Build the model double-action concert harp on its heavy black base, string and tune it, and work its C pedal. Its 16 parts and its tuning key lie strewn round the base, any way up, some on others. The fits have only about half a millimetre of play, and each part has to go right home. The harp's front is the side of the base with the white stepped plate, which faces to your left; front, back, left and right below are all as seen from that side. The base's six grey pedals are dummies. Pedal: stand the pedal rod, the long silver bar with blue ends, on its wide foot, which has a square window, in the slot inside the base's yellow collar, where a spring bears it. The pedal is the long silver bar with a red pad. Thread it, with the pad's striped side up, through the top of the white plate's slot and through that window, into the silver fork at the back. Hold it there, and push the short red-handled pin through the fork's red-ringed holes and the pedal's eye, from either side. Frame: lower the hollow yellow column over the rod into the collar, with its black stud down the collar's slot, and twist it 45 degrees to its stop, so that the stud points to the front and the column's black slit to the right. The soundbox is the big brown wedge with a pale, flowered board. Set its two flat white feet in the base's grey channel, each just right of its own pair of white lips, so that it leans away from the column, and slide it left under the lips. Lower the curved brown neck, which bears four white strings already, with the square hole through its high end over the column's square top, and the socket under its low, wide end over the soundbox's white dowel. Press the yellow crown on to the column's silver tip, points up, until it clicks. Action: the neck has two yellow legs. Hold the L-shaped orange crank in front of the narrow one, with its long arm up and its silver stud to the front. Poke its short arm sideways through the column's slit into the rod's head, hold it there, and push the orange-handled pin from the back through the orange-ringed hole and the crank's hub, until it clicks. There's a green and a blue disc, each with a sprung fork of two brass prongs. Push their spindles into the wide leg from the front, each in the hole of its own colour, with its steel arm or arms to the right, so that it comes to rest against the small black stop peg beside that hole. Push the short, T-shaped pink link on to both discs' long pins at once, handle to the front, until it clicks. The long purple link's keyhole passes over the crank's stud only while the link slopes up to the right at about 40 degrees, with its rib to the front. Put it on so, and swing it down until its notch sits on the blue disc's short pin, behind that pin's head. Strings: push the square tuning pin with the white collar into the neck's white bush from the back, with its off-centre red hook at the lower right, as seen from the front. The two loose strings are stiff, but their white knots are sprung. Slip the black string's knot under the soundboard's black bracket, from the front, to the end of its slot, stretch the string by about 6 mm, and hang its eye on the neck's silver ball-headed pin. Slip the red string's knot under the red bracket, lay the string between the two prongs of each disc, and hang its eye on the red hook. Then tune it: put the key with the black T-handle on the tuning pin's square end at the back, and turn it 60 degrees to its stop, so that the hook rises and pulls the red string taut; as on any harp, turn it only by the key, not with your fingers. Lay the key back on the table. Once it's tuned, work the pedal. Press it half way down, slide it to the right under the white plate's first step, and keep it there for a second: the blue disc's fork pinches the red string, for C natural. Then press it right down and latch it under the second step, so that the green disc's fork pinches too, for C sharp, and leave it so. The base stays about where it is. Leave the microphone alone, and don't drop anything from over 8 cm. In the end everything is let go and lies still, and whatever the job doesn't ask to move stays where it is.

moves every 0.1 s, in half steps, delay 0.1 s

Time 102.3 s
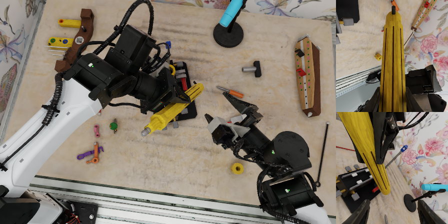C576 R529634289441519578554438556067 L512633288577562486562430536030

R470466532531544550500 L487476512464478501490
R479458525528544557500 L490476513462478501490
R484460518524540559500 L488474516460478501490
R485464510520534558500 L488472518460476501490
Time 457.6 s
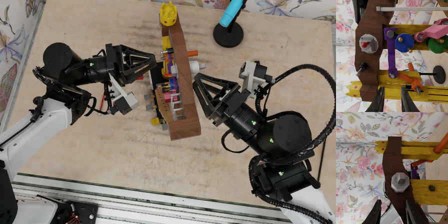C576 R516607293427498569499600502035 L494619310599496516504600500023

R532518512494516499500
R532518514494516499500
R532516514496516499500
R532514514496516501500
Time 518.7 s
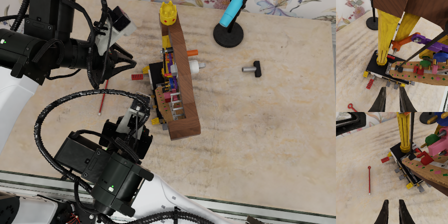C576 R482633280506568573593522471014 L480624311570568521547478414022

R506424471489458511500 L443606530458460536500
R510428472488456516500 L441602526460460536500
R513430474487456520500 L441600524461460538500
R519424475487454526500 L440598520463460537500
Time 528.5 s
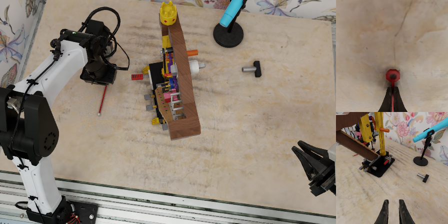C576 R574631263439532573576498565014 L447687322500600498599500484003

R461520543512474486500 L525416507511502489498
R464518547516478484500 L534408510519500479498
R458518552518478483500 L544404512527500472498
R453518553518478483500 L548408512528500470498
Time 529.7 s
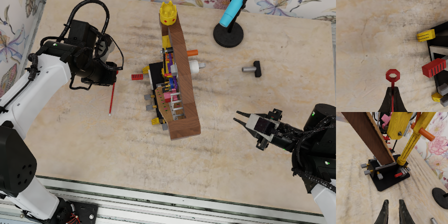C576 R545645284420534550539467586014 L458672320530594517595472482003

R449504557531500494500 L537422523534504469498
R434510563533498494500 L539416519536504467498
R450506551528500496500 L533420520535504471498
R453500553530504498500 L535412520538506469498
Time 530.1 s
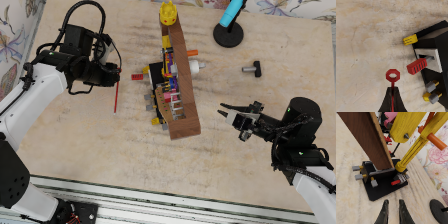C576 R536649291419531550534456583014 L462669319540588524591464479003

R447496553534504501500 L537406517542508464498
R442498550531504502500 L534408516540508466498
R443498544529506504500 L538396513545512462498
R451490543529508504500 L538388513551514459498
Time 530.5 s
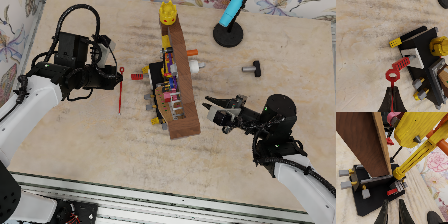C576 R527652297419527552532446578014 L465664318551580532585456472003

R468484534525508505500 L537382507555518456498
R483484526519506504500 L537374505559522456498
R499478520513506504500 L539370505563524455498
R498482514508506503500 L538368499565526457498
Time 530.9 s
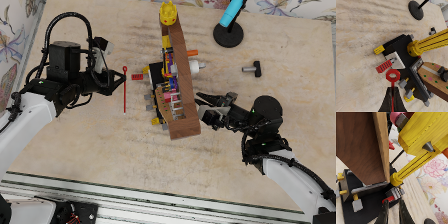C576 R522652300419522555533440573014 L469658315566564539575448459003

R498486512506504503500 L536366495565528459498
R498488512506504503500 L535360491567528461498
R497490508 L533358488570530463498
R497494506 L530358480570530465498
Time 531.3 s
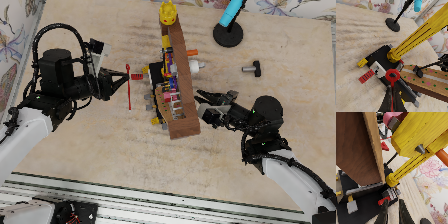C576 R522651301420520557535439571014 L474649312579543542561446441003

R496496503 L527358474570532466498
L524358469573532470498
L523360463573530472498
L523362457575530474498
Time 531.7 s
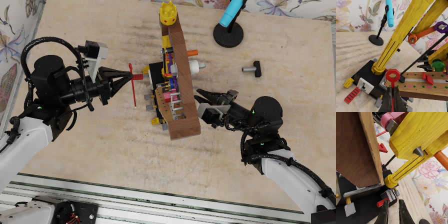C576 R522650301420519557536438570014 L477639309589522539545454423003

L524366450576530478498
L525368444578528480498
L526372440574526482498
L532380435571524485498
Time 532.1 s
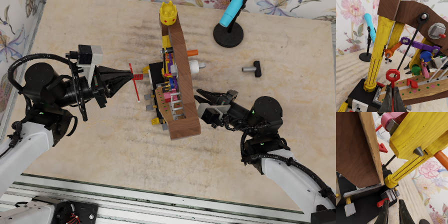C576 R522650301420519557536438570014 L480629305595505532532472410003

L536390439561522486498
L535404445551518487498
L524422456541512491498
L514434468531506492498
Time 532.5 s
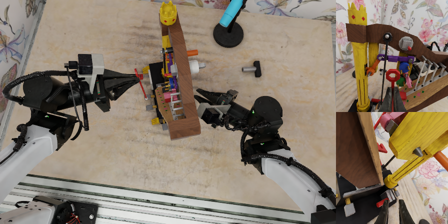C576 R522650302420519557536438570014 L485621299597495523522489403003

L505442477525504493498
L512450480523502493498
L520456483522502495498
L524458485520502495498
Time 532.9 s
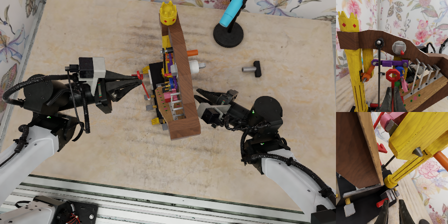C576 R522650302420519557536438570014 L487619297598493520519493402003

L521460491520498495498
L518462496517496494498
L518464500517496494498
L518466500515496494498
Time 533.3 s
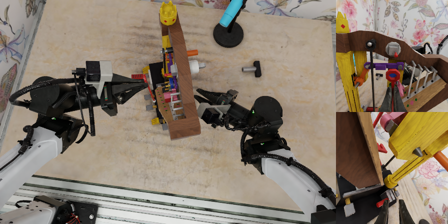C576 R522650302420519557536438570014 L490619295598492518518494402003

L518466502518496496498
L516464500518496496498
L514464500518498496498
L514464500515498494498
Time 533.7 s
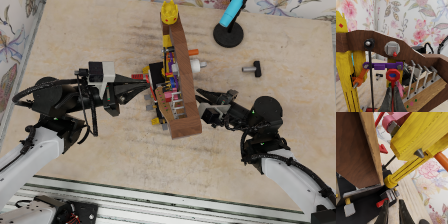C576 R522650302420519557536438570014 L491619295598492519518494402003

L512464500515498494498
L512464500515498494498
L512462500515498494498
L510462501516498496498
L508464499516498496497
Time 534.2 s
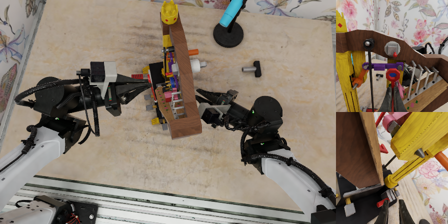C576 R522650302420519557536438570014 L492619295598492519518495402003

L502466500514498496497
L496482499508500497497
L490498499
L490502499
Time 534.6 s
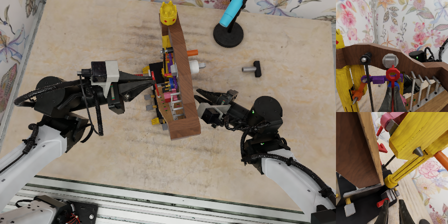C576 R522650302420519557536438570014 L494614295598489518518502402003

L492504499
L494506497
L494506497
L496506497
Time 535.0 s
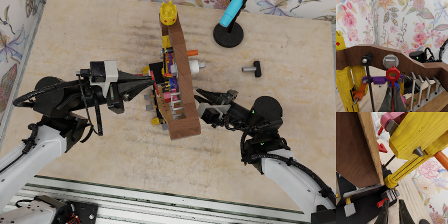C576 R522650302420519557536438570014 L494614295598488518519502402003

L497508496
L499510496
L500508498
L500504500
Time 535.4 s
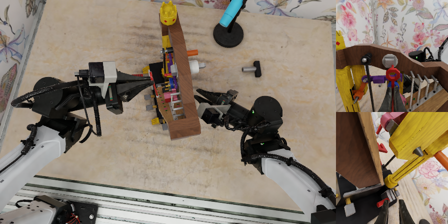C576 R522650302420519557536438570014 L493614295598489518518502402003

hold
hold
hold
L502502502
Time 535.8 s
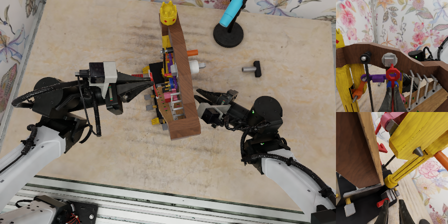C576 R522650302420519557536438570014 L493614295598489518518501402003

L502504502500498498497
L502504502
L504506503501498494497
L505506505501498494497
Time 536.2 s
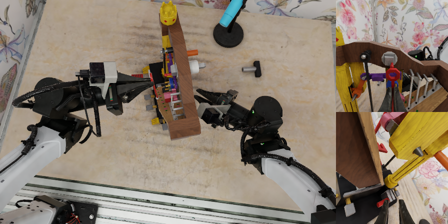C576 R522650302420519557536438570014 L493615294598489518518500402003

L507508507503496494497
L507512509501496494497
L508512511501496494497
L508512511499494494497
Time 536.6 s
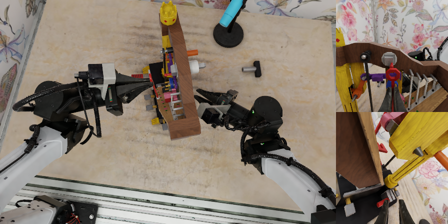C576 R522650302420519557536438570014 L493615294597486518518500402003

L508512511499494494497
L507510509499496494497
L509510507
L509508507
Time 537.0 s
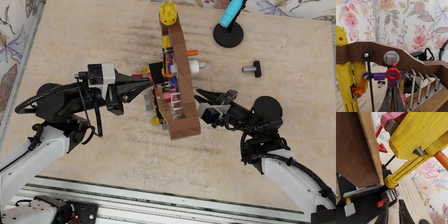C576 R522650302420519557536438570014 L493616295597485519519500402003

L509508505
L509508505
L509510505
L509508505
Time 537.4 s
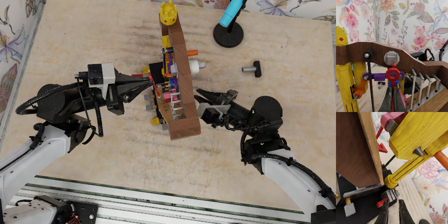C576 R522650302420519557536438570014 L493616295597484519520500402003

L504506503
hold
hold
hold
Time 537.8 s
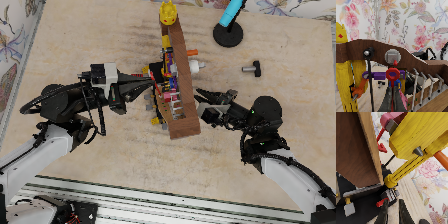C576 R522650302420519557536438570014 L494617296596483520520500402003

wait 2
L504502497
L505502495
L505502495
hold
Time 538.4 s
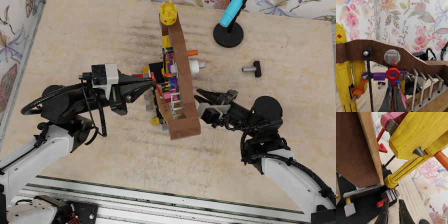C576 R522650302420519557536438570014 L494617295597483520520499402003

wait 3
L504498499
L508498501
L512498502
L515500504
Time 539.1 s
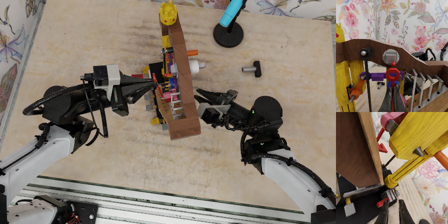C576 R522650302420519557536438570014 L495617295597483520520499402003

L511498507
L509498507
L507496505
L504494503
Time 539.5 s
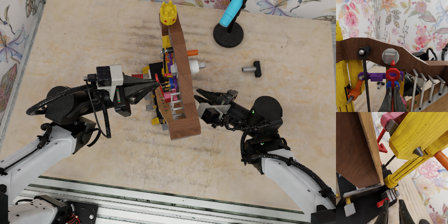C576 R522650302420519557536438570014 L496618295596483521521499402003

L504494503
L504494503
L504494503
L502496502
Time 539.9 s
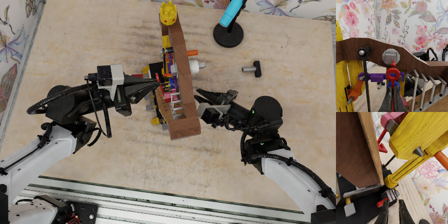C576 R522650302420519557536438570014 L497617296596483521521499402003

hold
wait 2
L504498499
L508498499
L512500500
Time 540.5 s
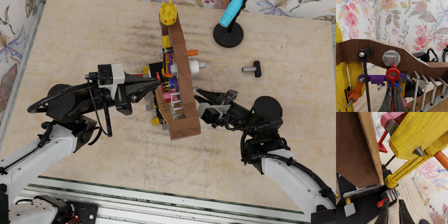C576 R522650302420519557536438570014 L497617296597483520520499402003

L514500502
L510502503
L504502503
L500500502
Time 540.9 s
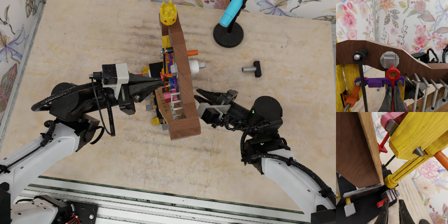C576 R522650302420519557536438570014 L499617296597484519519500402003

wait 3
L500496502
L500496502
L500496502
L500496500
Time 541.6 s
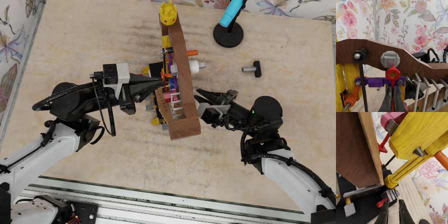C576 R522650302420519557536438570014 L499617296597484520520499402003

L498494500
L498494500
L498494500
L498494500
L498494500
L498494500
L498496500
L498496500
L498496500
L500496500
L500494498
L500492498
L500492498
L500492498
L500492498
L500492498
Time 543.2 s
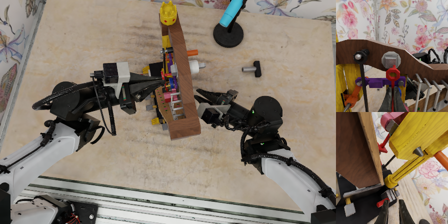C576 R522650302420519557536438570014 L499617296597484520520499402003

L498492498
L498494498
L500496498
hold
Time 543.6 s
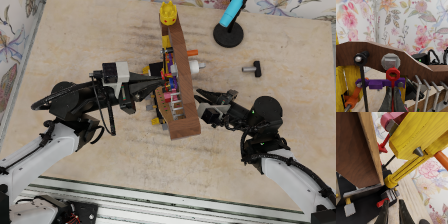C576 R522650302420519557536438570014 L499616296597484520520499402003

hold
L500500498
L502502498502500502497
hold
L504502497503500504497
L504502497
L506502499501500506497
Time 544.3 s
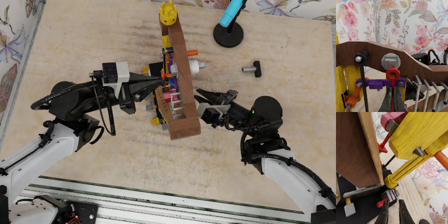C576 R522650302420519557536438570014 L499616296597485521521499402003

L506500499
L508502499501500506497
L508502499
L508502499503502506497
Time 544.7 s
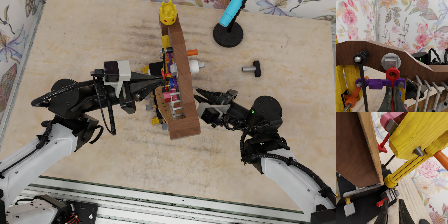C576 R522650302420519557536438570014 L500616296597486521521499402003

L506502499503502506497
L506502497501502506497
L504502497
L504502497
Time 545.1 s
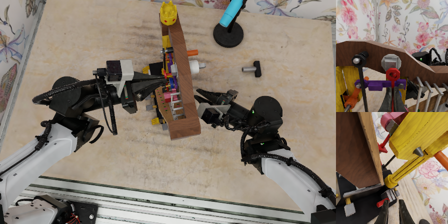C576 R522650302420519557536438570014 L500616297597488521521499402003

L504502497
L502502498
hold
hold
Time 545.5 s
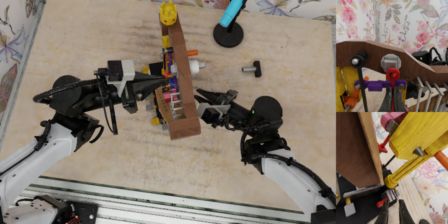C576 R522650302420519557536438570014 L501616297597489521521499402003

L502502498
L504504497500500502497
L504504497
L504504499501500504497
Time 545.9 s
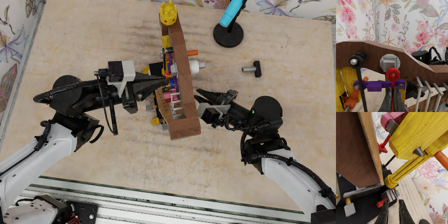C576 R522650302420519557536438570014 L501616296597490520520500402003

L504500501499500504497
hold
L504500499499500504497
L504500499
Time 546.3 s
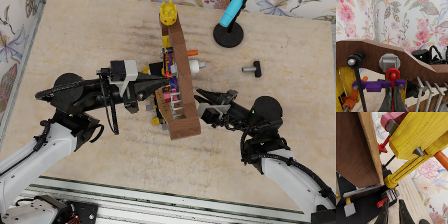C576 R522650302420519557536438570014 L501616296598492520520500402003

L504500499499500506497
L504502499
hold
hold
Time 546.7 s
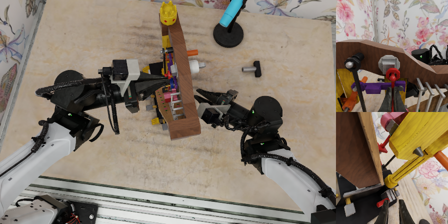C576 R522650302420519557536438570014 L502616296598494520520501402003

hold
hold
hold
hold
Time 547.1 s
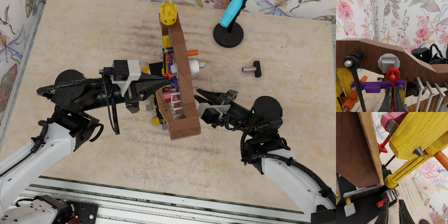C576 R522650302420519557536438570014 L502617296598495520520501402003

hold
L500498502
hold
L500500502498500500514
L500500502498500500511
L500500502498500500508
hold
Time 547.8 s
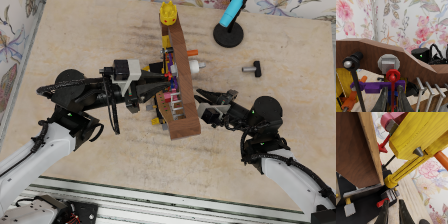C576 R522650302420519557536438570014 L502616296598495520520501402015

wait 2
L488502502
L476502501500498500500
L463504497
L457506494
L457516492
